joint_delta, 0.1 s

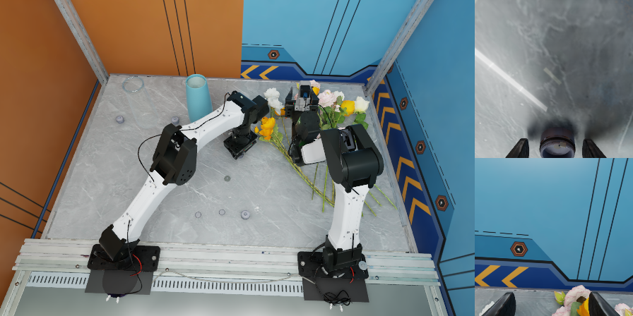R joints 14 120 53 77 18 -9, 528 -223 176, 99 -6 16, -8 -99 12, 59. L joints -42 148 137 -80 0 -88, 367 -23 17, -2 1 -100, 72 -69 -2, 43. Camera -139 -12 837, 51 0 -86, 3 -100 2

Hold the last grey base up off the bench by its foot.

R500500500500500500501 L501491493508501506501
